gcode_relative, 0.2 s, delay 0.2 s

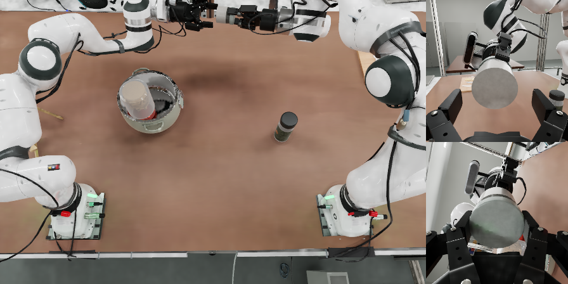R 627 -69 343, 20 98 -6, 30 -12 -95, 62. L 636 -14 334, -20 -98 6, -98 20 -1, 88. Camera -223 -5 1148, 39 0 -92, 0 -100 0

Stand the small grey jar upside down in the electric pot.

T1 G91 G1 X0.0 Y0.0 Z0.0 A0.0 B0.0 C0.0 S21.7
T2 G91 G1 X-0.8 Y-5.1 Z0.2 A0.0 B0.0 C0.0 S88.0
